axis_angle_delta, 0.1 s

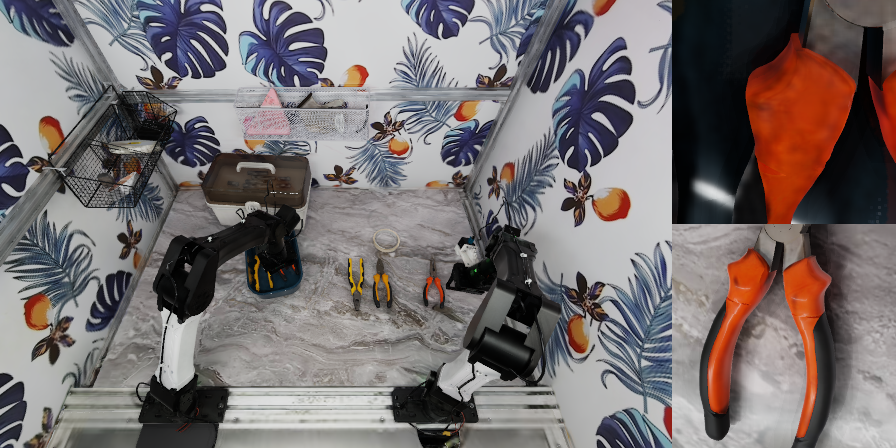R 276 -395 93, 17 29 -94, -1 -96 -29, 28. L 373 109 25, 6 2 -100, 51 -86 1, 27. Camera -119 -64 882, 62 0 -79, 0 -100 0

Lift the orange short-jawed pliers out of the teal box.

right position: 0.0 0.0 0.0; gripper: 2.8
left position: -0.4 0.5 -0.9; rotation: 0.89 0.46 -0.05 1.8; gripper: 2.6
